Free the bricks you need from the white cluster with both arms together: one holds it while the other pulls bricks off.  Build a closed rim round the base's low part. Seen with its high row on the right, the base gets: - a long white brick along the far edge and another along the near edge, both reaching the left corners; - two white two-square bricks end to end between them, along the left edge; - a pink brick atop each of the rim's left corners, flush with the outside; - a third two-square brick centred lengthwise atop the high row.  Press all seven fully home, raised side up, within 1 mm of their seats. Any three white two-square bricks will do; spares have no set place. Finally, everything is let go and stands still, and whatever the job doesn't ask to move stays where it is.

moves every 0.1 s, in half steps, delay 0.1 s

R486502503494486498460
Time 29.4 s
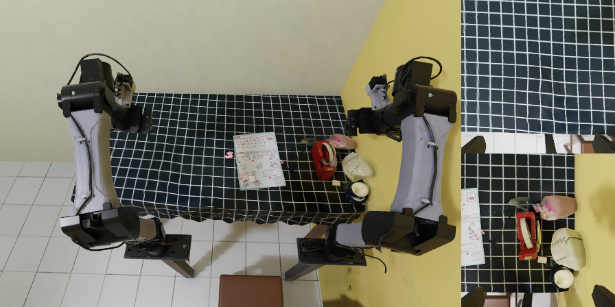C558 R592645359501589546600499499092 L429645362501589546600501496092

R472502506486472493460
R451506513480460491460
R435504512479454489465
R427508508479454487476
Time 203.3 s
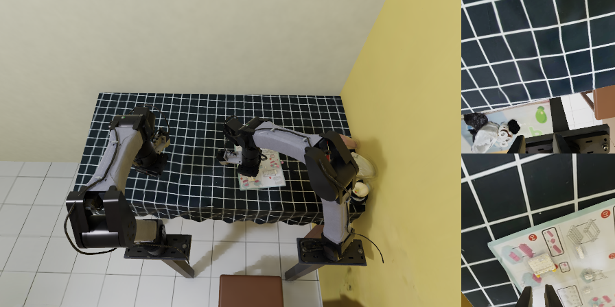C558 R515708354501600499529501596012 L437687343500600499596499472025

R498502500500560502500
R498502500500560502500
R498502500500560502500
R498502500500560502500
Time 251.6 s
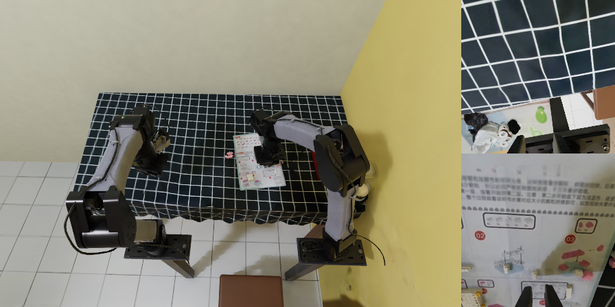C558 R532714365500600499599500516012 L437687343500600499596499472025

R498514496
R498512496
R498512494
R500510494
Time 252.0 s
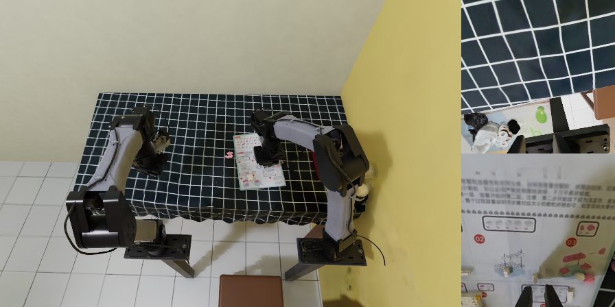C558 R532715366500600500599500516012 L437687343500600499596499472025

R500510494
R500510496
R500510494
R500510494
R498510494
R498510494
R498510496
R500510496
R500510496
R500508496
R498508496
R498508496
R498508494
R500508496
R500508496
R500508496
R498508494
R498510494
R500508496
R500508496
R500506496
R500506496
R498508496
R498510496
R496512496
R496512496500498500500
R496512494
R494512494
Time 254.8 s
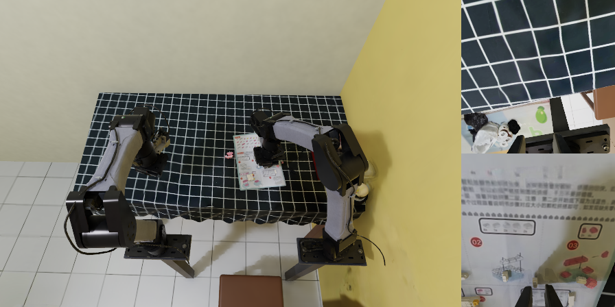C558 R532716365500600499599500515012 L437687343500600499596499472025

R494508496
R494508498
R494508496
R494506496
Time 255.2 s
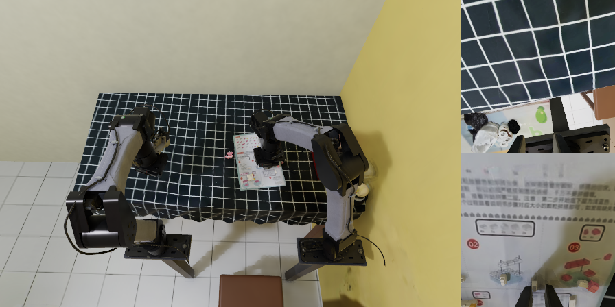C558 R532717365500600500599500515012 L437687343500600499596499472025

R494506496
R494506494
R494506494
R494506494
R494506494
R496506494
R496506494
R496504496
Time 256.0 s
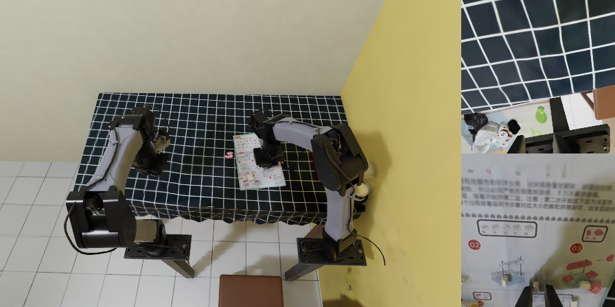C558 R532717365500600500599500516012 L437687343500600499596499472025

R498502498
R498502498
hold
hold
hold
R498502498
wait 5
R500500500500498500492
R500498500500498500492
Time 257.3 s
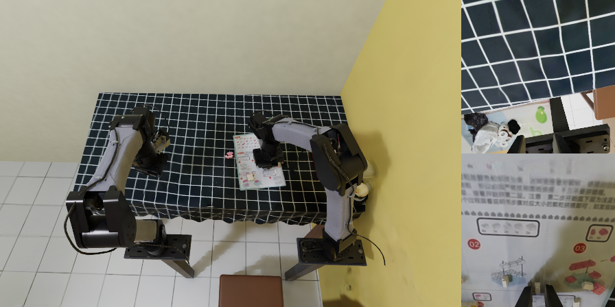C558 R532718365500600499599500516010 L437687343500600499596499472025

hold
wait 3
R500464500
R500428500
R475424483
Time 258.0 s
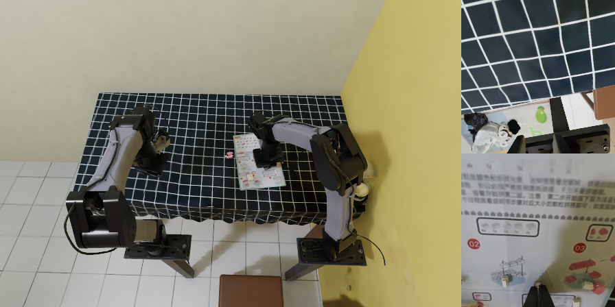C558 R532717365501600499599500516003 L437687343500600499596499472025

R452428467500498500500
R443442453
R460448462
R471458474500506502500
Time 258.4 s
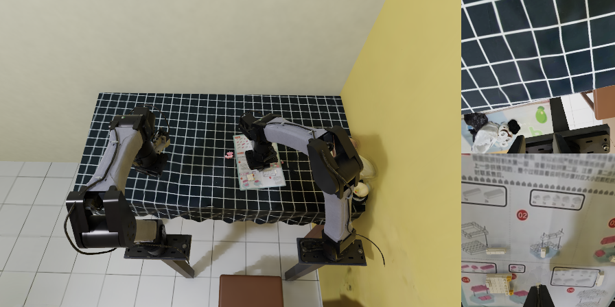C558 R524713359502600497598498521003 L437687343500600499596499472025

R475464483502508502500
R475468485504508502500
R473470484504506502500
R477474489502506504500
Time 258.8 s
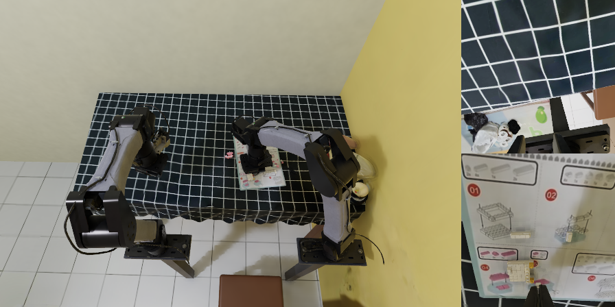C558 R520712355503600496598498521003 L437687343500600499596499472025

R482474495502506504500
R484476497502506504500
R482478495502506502500
R480480495
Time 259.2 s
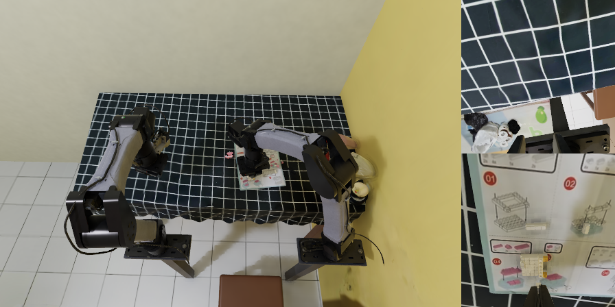C558 R517712353502600496598498520003 L437687343500600499596499472025

R480480497
R488480501
R492482506
R496482506
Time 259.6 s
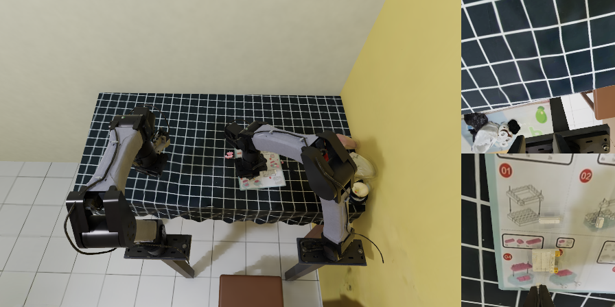C558 R515712352502600496598499520003 L437687343500600499596499472025

R496482506
R496482506
R496482506
R496482506
R498486504
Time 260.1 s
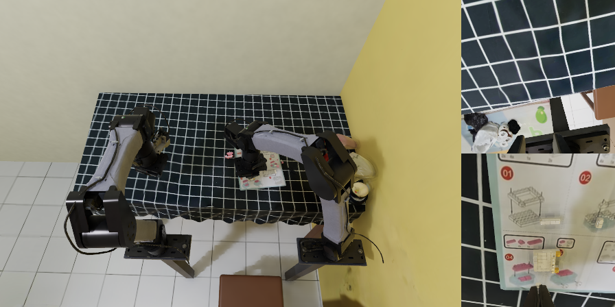C558 R515711353502600497598499519003 L437687343500600499596499472025

R502492500
R504496496
R504496496
R502496498
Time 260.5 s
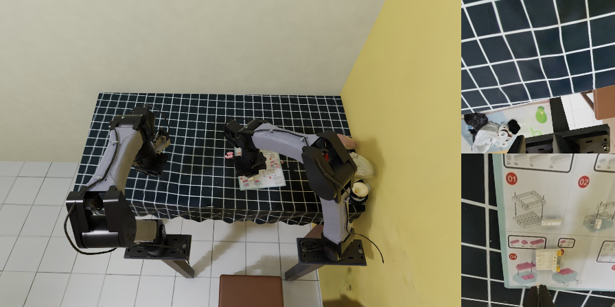C558 R515710353501600497598499518003 L437687343500600499596499472025

R502496498
R502496498
R502496498
R502496498
R502496498
R502496500
R502496498
R502496500
R502496500
R502496500
R500496500
R500496500
R502496500
R500502500
R500510500500498500500
R500514500
R500520500
R500524500
R500528500500496500500
R500530500
R502530498
R502528498
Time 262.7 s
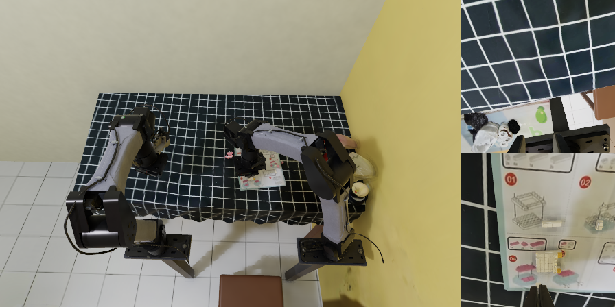C558 R514711353501600497598499518003 L437687343500600499596499472025

R502528498
R502526498
R502524498
R502522498
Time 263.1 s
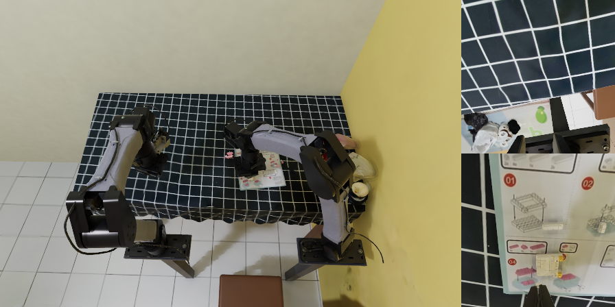C558 R514712353501600497598499518003 L437687343500600499596499472025

R502522498
R502520498
R502520498
R502520498
R502520498
R502520498
R502518498
R502510498
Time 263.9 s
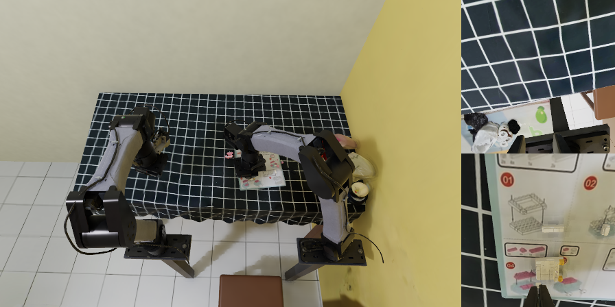C558 R515714353502600497598499518003 L437687343500600499596499472025

hold
hold
hold
hold
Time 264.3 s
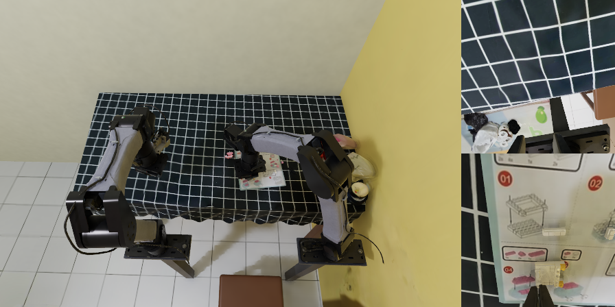C558 R515715353502600497598499519003 L437687343500600499596499472025

hold
R500500500
R500502500
R500504502
R500504502
R500504502
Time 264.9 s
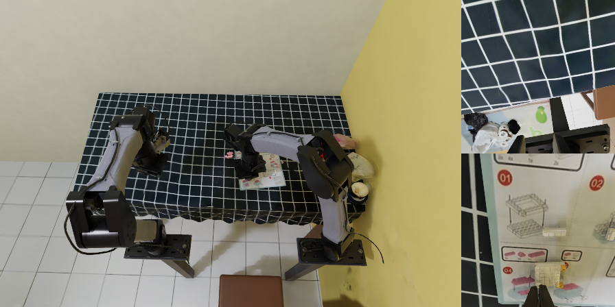C558 R515715353502600497598499519003 L437687343500600499596499472025

R500506502
R500508500
R500508500
R502508500
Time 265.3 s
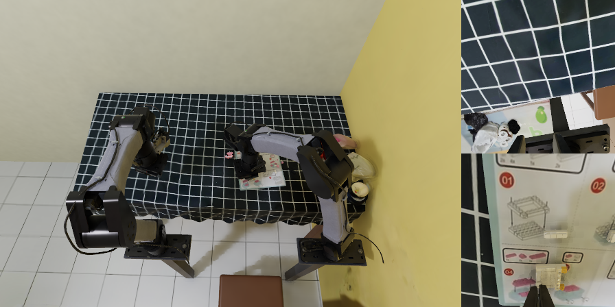C558 R514716353501600497598499519003 L437687343500600499596499472025

R500506500
R500504500
R500504500
hold
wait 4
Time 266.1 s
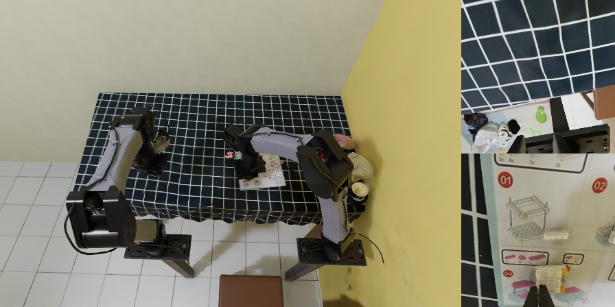C558 R514716353501600497598499519003 L437687343500600499596499472025

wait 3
R502502500
R502506500
R500504508504502500500
R497502518508502502500
R495500524510502503500
R492498530512502503500
R495498526512502503500
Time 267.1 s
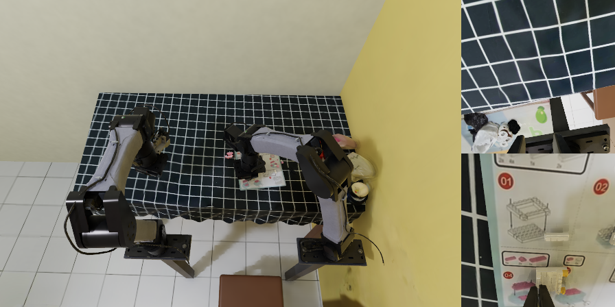C558 R514716353501600498598500519003 L437687343500600499596499472025

R497498522508502502500
R499500514506502500500
R502502508504502500500
R504504502500502498500
R506504496498502498500
R508506492496500498500
R506506492
R506506492
R508506494
R508506494
R506504494
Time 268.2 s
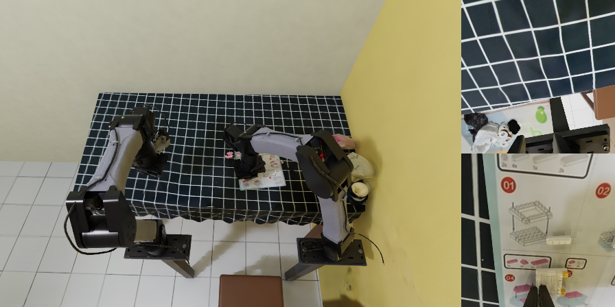C558 R514717353500600498598500519003 L437687343500600499596499472025

R506504494
R506504494
R506504494
R506504494
R506504494
R506504494
R506508494496500496500
R504512494496500496500
R506514492494500494500
R508516492494500494500
R508516492494500494500
R506516492494500494500
R506516492494500494500
R508516492494500494500
R508516492494500494500
R508516492494500494500
R506516492494500494500
R506516492494500494500
R500500498498500498500
R494484506502500502500
R494484506502500502506
R494486506502500502506
R494486506502500502505
R496486504
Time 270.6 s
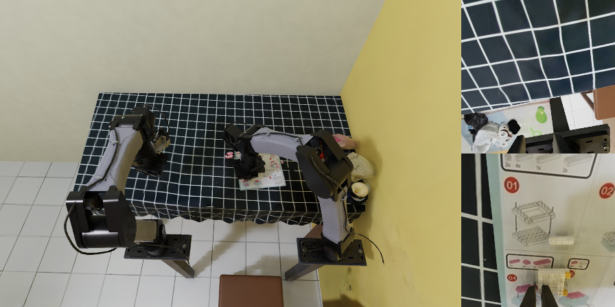C558 R514717353500600498598501519007 L437687343500600499596499472025

R498486506
R498486506
R498454504
R500422504
R500422504
R498432506
R500446504
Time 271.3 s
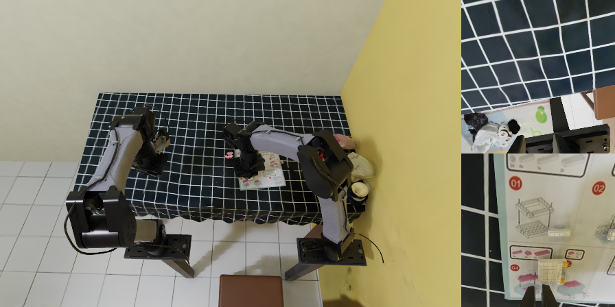C558 R513714353501600496598500519007 L437687343500600499596499472025

R500450504
R496450508506500504500
R493450510508500504500
R493450510508500504500
